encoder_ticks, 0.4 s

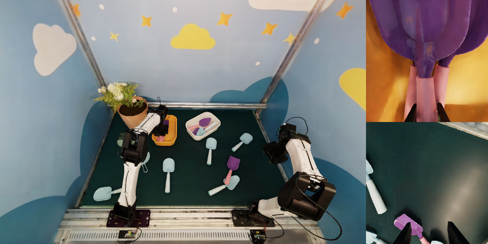R joints -23 83 71 -66 -1 46, 263 -422 146, 17 -7 -98, -93 -35 -14, 44. L joints -14 134 115 -63 -2 -17, 475 191 42, 15 1 -99, 3 -100 -1, 22. Camera -116 70 872, 65 -3 -76, 0 -100 3
1788,2994,2851,1302,2037,2573,44,1893,3573,3360,1335,2021,1855,22

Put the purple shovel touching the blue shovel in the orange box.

1788,2994,2851,1302,2037,2573,44,1894,3558,3358,1352,2038,1868,7
